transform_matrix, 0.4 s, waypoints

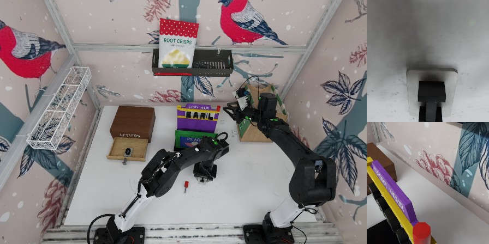R 479 -162 280, 65 70 -31, 73 -68 0, 29. L 234 -49 40, -15 6 -99, -24 -97 -2, 40. Camera -128 72 919, 63 -3 -78, -2 -100 2
right matrix: 0.208 0.734 0.646 0.479 0.226 -0.679 0.699 -0.162 0.952 0.000 -0.307 0.280; gripper: 0.029
left matrix: 0.960 -0.238 -0.147 0.234 -0.232 -0.971 0.057 -0.049 -0.157 -0.020 -0.987 0.040; gripper: 0.040

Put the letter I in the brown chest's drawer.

right matrix: 0.210 0.745 0.634 0.456 0.235 -0.668 0.707 -0.176 0.949 0.000 -0.315 0.287; gripper: 0.030
left matrix: 0.957 -0.255 -0.142 0.235 -0.250 -0.967 0.051 -0.050 -0.150 -0.013 -0.989 0.030
